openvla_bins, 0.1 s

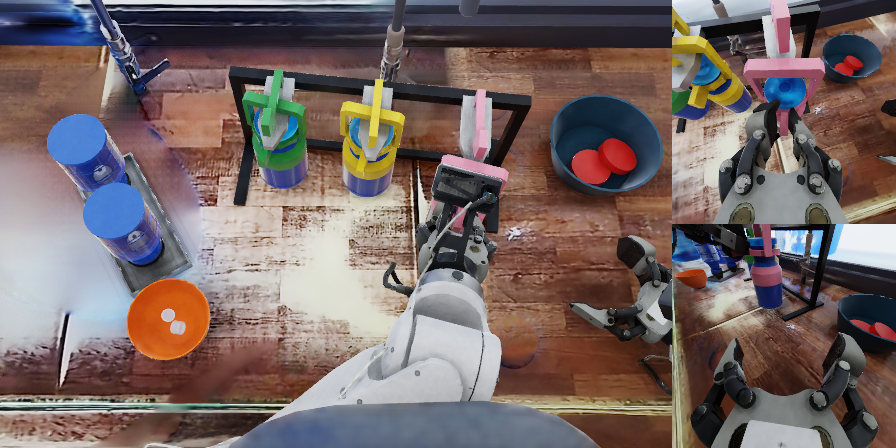R 347 61 852, -75 -57 34, 66 -69 29, 114. L 158 -16 800, 23 -61 76, 96 25 -9, 10. Camera 893, 0 -38 -92

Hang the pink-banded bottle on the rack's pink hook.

128 128 128 128 128 128 244 128 126 129 128 128 128 0
